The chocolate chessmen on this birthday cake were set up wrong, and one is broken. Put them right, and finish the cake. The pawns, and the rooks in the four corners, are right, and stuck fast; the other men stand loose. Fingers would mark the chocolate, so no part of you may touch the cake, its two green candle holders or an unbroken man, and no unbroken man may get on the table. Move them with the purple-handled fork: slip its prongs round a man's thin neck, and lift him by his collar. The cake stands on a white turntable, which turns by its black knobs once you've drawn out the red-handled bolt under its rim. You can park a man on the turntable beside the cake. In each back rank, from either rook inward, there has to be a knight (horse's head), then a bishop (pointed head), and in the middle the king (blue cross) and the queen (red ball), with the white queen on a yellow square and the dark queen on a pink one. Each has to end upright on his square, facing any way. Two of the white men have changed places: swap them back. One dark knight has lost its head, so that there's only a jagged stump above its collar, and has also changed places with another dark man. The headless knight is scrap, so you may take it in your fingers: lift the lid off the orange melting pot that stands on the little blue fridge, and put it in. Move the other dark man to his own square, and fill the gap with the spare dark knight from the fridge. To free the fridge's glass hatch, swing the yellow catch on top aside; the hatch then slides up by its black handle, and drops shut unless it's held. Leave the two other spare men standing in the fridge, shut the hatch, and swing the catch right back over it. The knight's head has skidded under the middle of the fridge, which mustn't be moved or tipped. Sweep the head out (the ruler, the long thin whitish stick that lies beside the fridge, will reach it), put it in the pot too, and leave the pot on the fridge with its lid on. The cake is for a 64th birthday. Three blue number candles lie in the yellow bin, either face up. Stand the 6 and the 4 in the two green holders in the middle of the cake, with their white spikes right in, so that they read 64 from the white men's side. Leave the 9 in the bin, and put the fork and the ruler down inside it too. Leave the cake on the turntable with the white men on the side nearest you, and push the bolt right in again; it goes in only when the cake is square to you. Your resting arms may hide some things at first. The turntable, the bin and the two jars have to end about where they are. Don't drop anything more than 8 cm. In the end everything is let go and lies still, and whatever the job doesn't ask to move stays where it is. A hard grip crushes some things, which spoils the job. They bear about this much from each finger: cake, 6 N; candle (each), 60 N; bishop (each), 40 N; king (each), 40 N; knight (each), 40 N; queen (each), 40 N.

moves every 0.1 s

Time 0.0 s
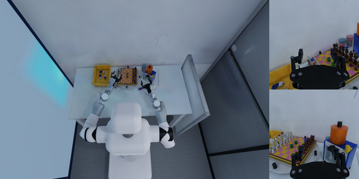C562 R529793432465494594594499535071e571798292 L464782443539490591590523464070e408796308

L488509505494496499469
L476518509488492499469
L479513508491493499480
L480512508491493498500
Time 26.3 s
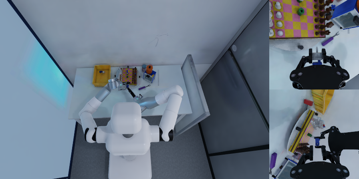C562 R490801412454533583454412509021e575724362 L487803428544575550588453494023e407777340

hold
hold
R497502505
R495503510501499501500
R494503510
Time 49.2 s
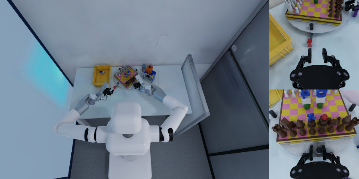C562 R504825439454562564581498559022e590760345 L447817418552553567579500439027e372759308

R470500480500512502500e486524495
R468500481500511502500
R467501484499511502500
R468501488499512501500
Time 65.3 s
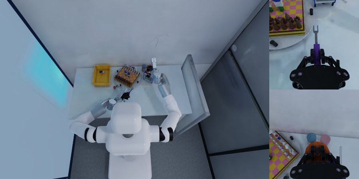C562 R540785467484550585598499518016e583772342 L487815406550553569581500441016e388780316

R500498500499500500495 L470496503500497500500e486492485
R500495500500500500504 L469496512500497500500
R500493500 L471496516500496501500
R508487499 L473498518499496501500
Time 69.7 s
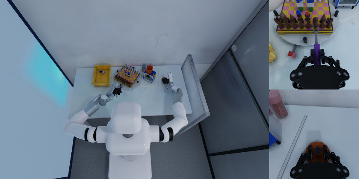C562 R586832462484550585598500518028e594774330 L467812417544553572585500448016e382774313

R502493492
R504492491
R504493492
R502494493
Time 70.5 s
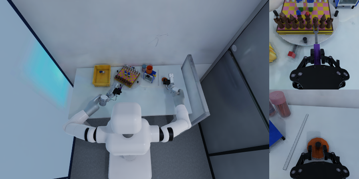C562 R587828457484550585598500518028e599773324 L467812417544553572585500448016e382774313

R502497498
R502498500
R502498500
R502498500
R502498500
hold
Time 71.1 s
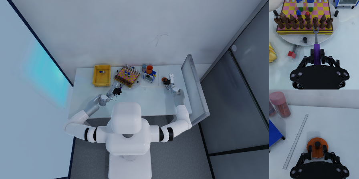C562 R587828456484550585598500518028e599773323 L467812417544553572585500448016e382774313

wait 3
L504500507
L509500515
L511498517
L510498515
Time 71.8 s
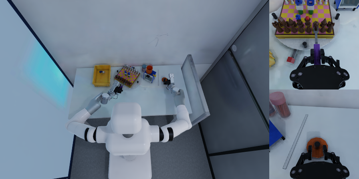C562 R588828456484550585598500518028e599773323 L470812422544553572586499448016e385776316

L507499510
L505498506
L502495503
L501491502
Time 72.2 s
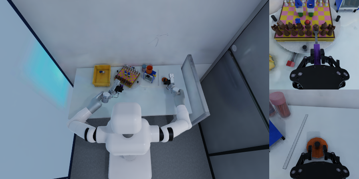C562 R588828456484550585598500518028e599773323 L471812424544554572585499448016e387777319

L501488501
L501487501
L498491500
L496495498
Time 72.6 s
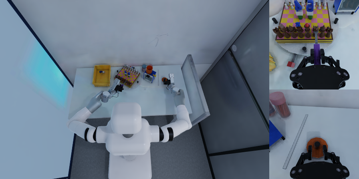C562 R588828456484550585598500518028e599773323 L471809423545553572585499448016e386776318

L490497487
L485499477
L488480479
L495461485500499501500
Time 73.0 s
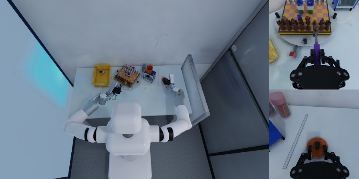C562 R588828456484550585598500518028e599773323 L467805416544555571586499448016e381772313

L499448490
L498447491
L500447493
L503447495e505499512
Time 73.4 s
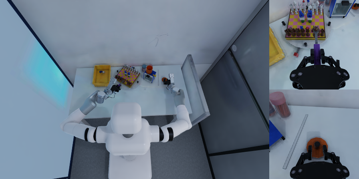C562 R588828456484550585598500518028e599773323 L467786411543555571586499449016e380770316

L514450502
L523453508503499499500
L530466514
L531479518e521490539
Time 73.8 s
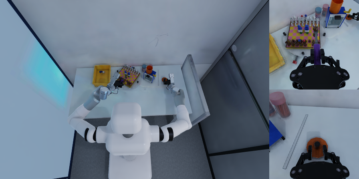C562 R588828456484550585598500518028e599773323 L476771415543553573586499449016e389772328

L527489515e512482532
L525492518
L529495519
L527497517
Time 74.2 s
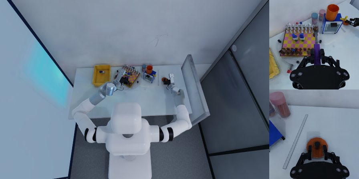C562 R588828456484550585598500518028e599773323 L487769422543553573586499449016e397769339

L527497518e519487524
L528498520e520484525
L525497518
L527498517
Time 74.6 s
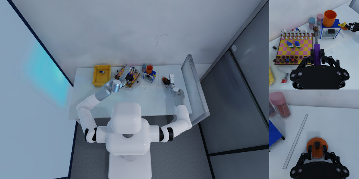C562 R588828456484550585598500518028e599773323 L498769429543553573586500450016e405765348

L530498519
L528498516e524488517
L528499516e523487516
L530500518
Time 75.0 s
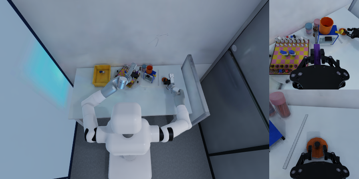C562 R588828456484550585598500518028e599773323 L509769437543553573586499450016e415762354

L528501516
L527502516500499501500
L528504516
L528504513
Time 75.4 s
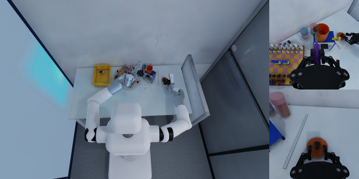C562 R588828456484550585598500518028e599773323 L520771443542554573587500450016e425759358

L515502508
L512501506
L513502507
L514503506
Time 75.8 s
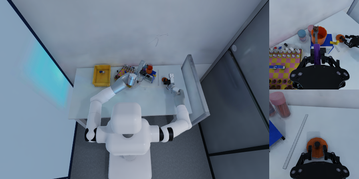C562 R588828456484550585598500518028e599773323 L525773446542554573587500450016e431758359

L511502505
L509501504
L509500503e504491503
L508500503e503490504
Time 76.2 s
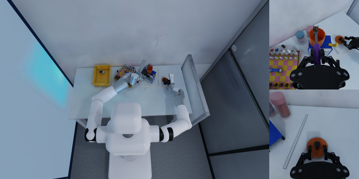C562 R588828456484550585598500518028e599773323 L529775448542554573587500451016e434756360

L507499503
L507500503
L506500502
L504498501
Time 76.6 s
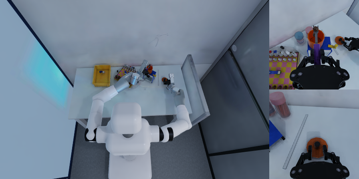C562 R588828456484550585598500518028e599773323 L531775449542554573587500450016e436755361

L502498500
L501497500
L501497500
L501498500
L501498500
L501498500
L501498500
hold
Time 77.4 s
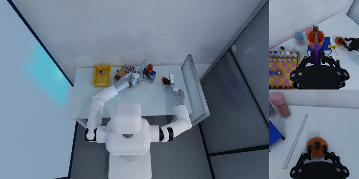C562 R588828456484550585598500518028e599773323 L531775449542554573587500450016e436755361

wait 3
L500510500
L500520500
L500521500494500503500
L499514502488499507500
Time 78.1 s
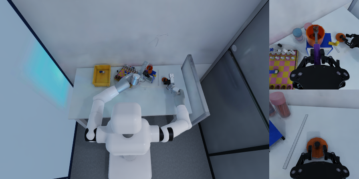C562 R588828456484550585598500518028e599773323 L531781448541559570586500450016e438754361

L501502504487499508500
L500497506488499508500
L498497506488499508500e526464504
L500497505487499507500e524438504
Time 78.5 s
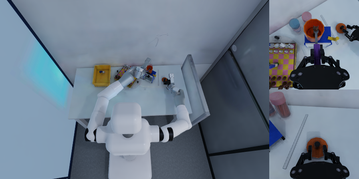C562 R588828456484550585598500518028e599773323 L534782448535576555586497449016e448743363

L495495502494499505500
L483491504502498506500
L489497494
L493498489
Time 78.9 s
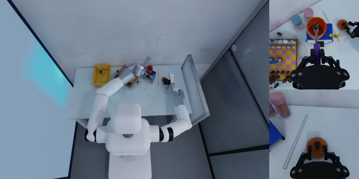C562 R588828456484550585598500518028e599773323 L530780447531578554587501450016e447733364

L493498489
L493498490e484494502
L494498491e486492501
L492497495
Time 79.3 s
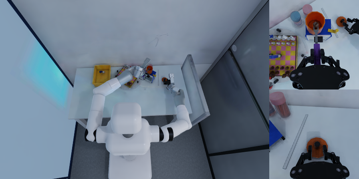C562 R588828456484550585598500518028e599773323 L528779443531578554587500450016e442732364

L493497495
L494498495
L495498495
L495498495
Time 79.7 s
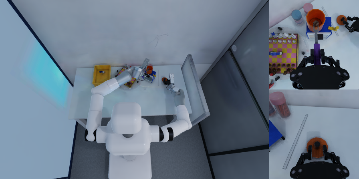C562 R588828456484550585598500518028e599773323 L527778441531578554587501450016e439732365

L496499496
L497500499e496495500
Le497495500
L498500501
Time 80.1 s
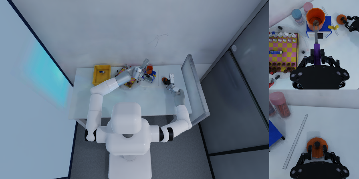C562 R588828456484550585598500518028e599773323 L526777440531578554587501450016e438731365

hold
hold
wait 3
L498501497
L497502495
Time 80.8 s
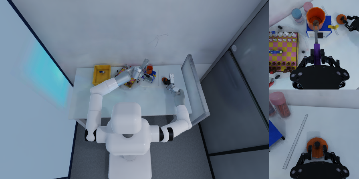C562 R588828456484550585598500518028e599773323 L526777439531578554587500450016e437731365

L496503495
L496504494
L497503496
L499501499
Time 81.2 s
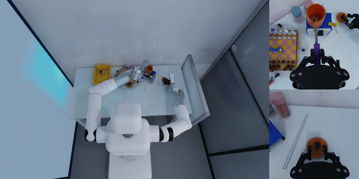C562 R588828456484550585598500518028e599773323 L525778437531578554587500450016e435732365

hold
hold
L502503502
L505505504
L505504502
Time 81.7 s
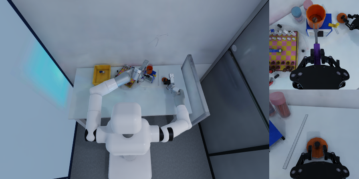C562 R588828456484550585598500518028e599773323 L526779438531578554587500450016e436732365

L504502503
L504501506
L504501505
L504500505
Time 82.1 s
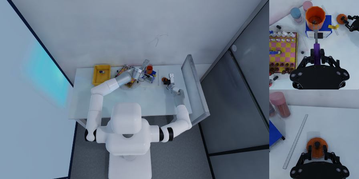C562 R588828456484550585598500518028e599773323 L527780440531578554587500451016e439732365

L504499506
L503499506
L502499503
hold
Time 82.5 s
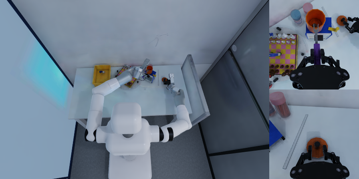C562 R588828456484550585598500518028e599773323 L528780442531578554587500451016e440731364

hold
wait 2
L492497488500500500490
L484495476
L486495479
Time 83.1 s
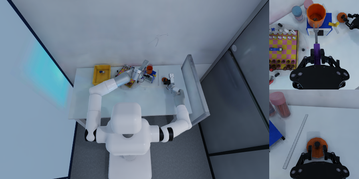C562 R588828456484550585598500518028e599773323 L524778436530579554587500451016e433732364

L484504481502501499490
L477512481503501498490
L473517481
L474517481502500499490
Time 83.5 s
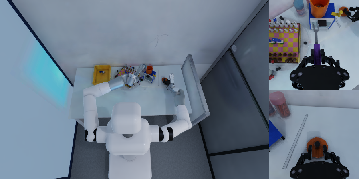C562 R588828456484550585598500518028e599773323 L516782429532576557587500450016e420736362

L474517481503500498490
L472519481502500498490
L473518480502500498490
L474518480502500498490
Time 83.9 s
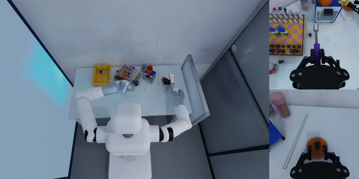C562 R588828456484550585598500518028e599773323 L505788422534572560587500450016e407741357

L475519480502501498490
L474519480502501498490e469517480
L473519479502500499490e470517477
L475518479501500498490
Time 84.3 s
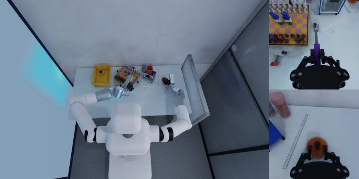C562 R588828456484550585598500518028e599773323 L494795415536569563587501450016e394746348

L475518480502501498490
L473519481502500498490
L473519480501500498490
L472520484502500498490
